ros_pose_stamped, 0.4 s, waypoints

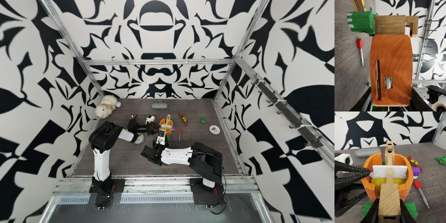R 276 -41 125, 93 -23 -27, -24 -97 0, 26. L 339 -5 113, 2 -100 -1, -1 -1 100, 47. Camera -54 -57 801, 63 -1 -78, -1 -100 1
right_pose: {position: {x: 0.2756, y: -0.0406, z: 0.1246}, orientation: {x: 0.792, y: -0.094, z: 0.598, w: 0.073}}
right_gripper: {position: 0.0260}
left_pose: {position: {x: 0.3393, y: -0.0047, z: 0.1135}, orientation: {x: 0.710, y: 0.003, z: 0.012, w: 0.704}}
left_gripper: {position: 0.0470}

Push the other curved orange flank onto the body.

right_gripper: {position: 0.0000}
left_pose: {position: {x: 0.3383, y: -0.0086, z: 0.1126}, orientation: {x: 0.711, y: 0.005, z: 0.005, w: 0.703}}
left_gripper: {position: 0.0019}
